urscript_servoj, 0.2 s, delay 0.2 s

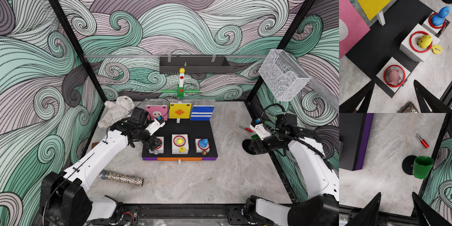R joints -19 73 64 -63 -8 -34, 261 -368 168, 34 2 -94, 27 -96 7, 67. L joints -22 82 66 -46 15 24, 307 133 166, 34 -41 -85, -76 -65 1, 80. Camera -55 59 792, 65 0 -76, 0 -100 0
servoj([-0.3402, 1.2789, 1.1187, -1.1010, -0.1335, -0.5972]) # right
rq_move(79) # right
servoj([-0.3761, 1.4321, 1.1578, -0.8023, 0.2613, 0.4212]) # left
rq_move(45) # left

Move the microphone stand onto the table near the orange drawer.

servoj([-0.5038, 1.8152, 1.6554, -1.3265, -0.1539, -1.0352]) # right
rq_move(33) # right
rq_move(44) # left
